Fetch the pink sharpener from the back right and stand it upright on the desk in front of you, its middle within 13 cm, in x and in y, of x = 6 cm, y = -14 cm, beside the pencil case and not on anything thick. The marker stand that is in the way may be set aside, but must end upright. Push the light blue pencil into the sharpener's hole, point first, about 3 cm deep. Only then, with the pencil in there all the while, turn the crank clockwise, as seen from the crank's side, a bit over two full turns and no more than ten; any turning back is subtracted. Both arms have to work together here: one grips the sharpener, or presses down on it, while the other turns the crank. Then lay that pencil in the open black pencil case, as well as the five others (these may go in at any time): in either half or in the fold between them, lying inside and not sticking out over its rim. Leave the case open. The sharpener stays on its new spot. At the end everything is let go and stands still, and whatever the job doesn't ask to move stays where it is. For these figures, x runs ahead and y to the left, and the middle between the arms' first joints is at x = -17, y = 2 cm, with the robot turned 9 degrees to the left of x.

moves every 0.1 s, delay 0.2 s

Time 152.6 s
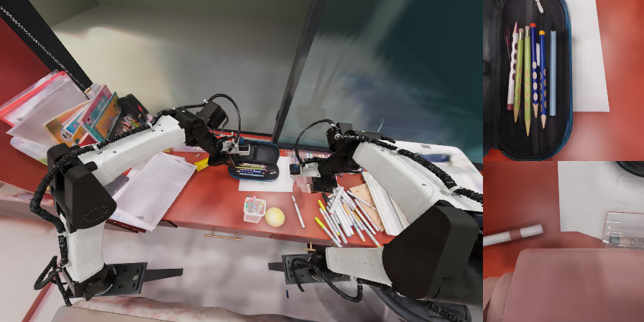C556 R565634316480598507505494600075 L496627331556583498488505401016

R468500501506503532490
R469499503507504532490
R469497505508504532490
R470496505508504533490
R470495506508504533490
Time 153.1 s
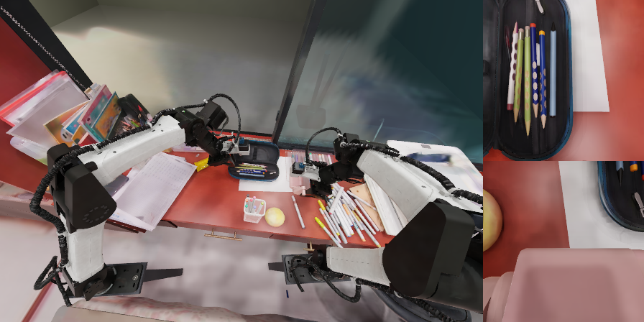C556 R556635313450586510514497599075 L496627331556583498488505401016

R470494505508505534490
R473494505508505534490
R477494505508506534490
R484494507507506534490
R488494507507506534490
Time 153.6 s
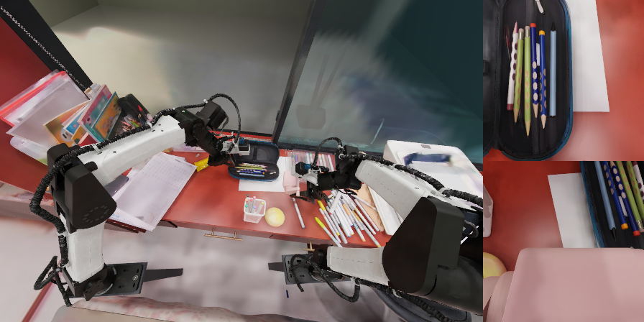C556 R548634313426564519522497598075 L496627331556583498488505401016

R491499506506504529490
R492502503507503524490
R493510502506502517490
R495517501506502512490
R496522502505501509490
